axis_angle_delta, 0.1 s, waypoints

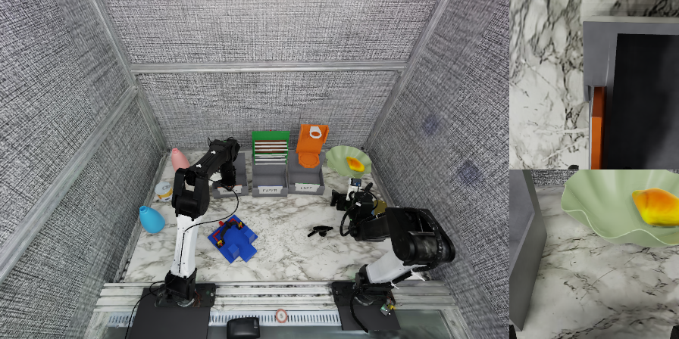R 376 -333 84, 92 -9 -37, -10 -99 0, 93. L 427 180 72, -1 0 -100, 99 11 -1, 26. Camera -156 56 856, 66 1 -75, -1 -100 -2

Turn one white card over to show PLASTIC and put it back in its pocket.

right position: 0.0 0.0 0.0
left position: -0.2 -0.1 0.6; rotation: -0.19 -0.78 -0.60 0.7; gripper: 2.5
